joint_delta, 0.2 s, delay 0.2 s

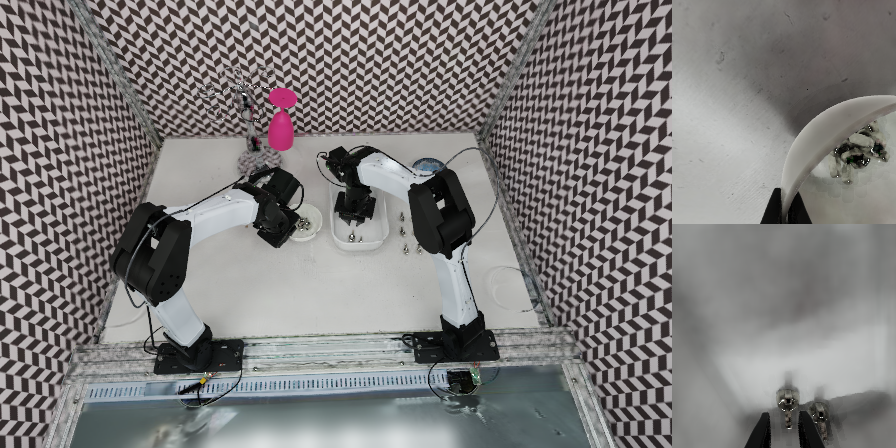R joints 33 123 96 -63 0 47, 343 -81 54, 0 1 -100, -25 -97 -1, 19. L joints -34 98 64 -39 2 -83, 298 102 68, 20 -19 -96, 73 -63 27, 6. Camera -184 -2 891, 53 -3 -85, -4 -100 1

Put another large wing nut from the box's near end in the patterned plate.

R500499489500503500501 L500500500500500500494
